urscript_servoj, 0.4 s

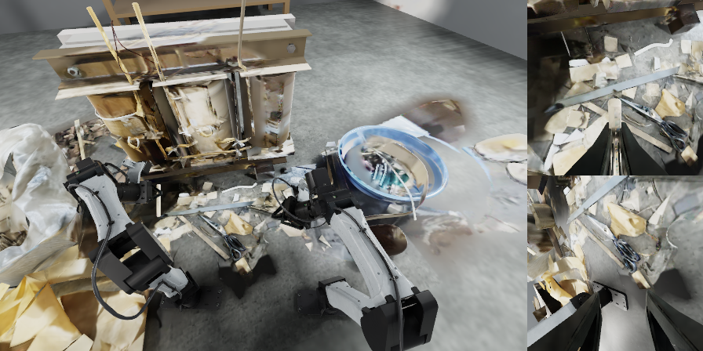R joints 17 64 60 -60 -38 34, 204 -60 208, 15 68 -71, -9 -71 -70, 40. L joints 45 85 84 -78 37 42, 271 358 230, 53 -31 -79, -10 -95 30, 8. Camera -126 -25 829, 63 3 -78, 4 -100 -1
servoj([0.2950, 1.1213, 1.0473, -1.0452, -0.6578, 0.6012]) # right
rq_move(152) # right
servoj([0.7818, 1.4767, 1.4654, -1.3595, 0.6410, 0.7314]) # left
rq_move(234) # left

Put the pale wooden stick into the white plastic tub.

servoj([0.9208, 1.6130, 1.5860, -1.3273, 0.6791, 0.8248]) # left
rq_move(255) # left
